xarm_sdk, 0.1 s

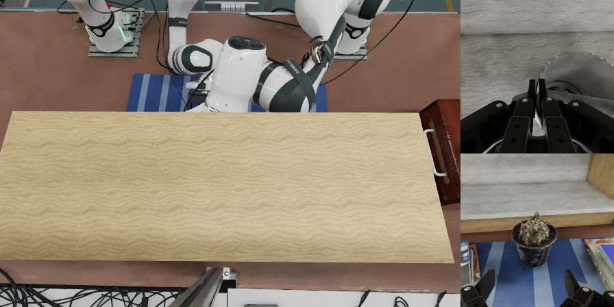R 496 -78 66, 87 -11 -48, -13 -99 0, 86. L 752 -51 377, 65 -29 -70, -19 -96 22, 6. Camera 880 27 1034, -32 -1 -95, -1 100 -1
right.set_servo_cartesian([496.1, -77.8, 66.4, 179.9, -61.6, -7.2])
right.set_gripper_position(827)
left.set_servo_cartesian([751.9, -50.7, 377.5, 162.4, -42.4, 0.9])
left.set_gripper_position(62)

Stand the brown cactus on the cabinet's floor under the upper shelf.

right.set_servo_cartesian([494.1, -79.8, 66.5, 179.9, -61.2, -7.4])
right.set_gripper_position(830)
left.set_servo_cartesian([751.1, -61.6, 365.2, 162.5, -42.9, -1.5])
left.set_gripper_position(2)
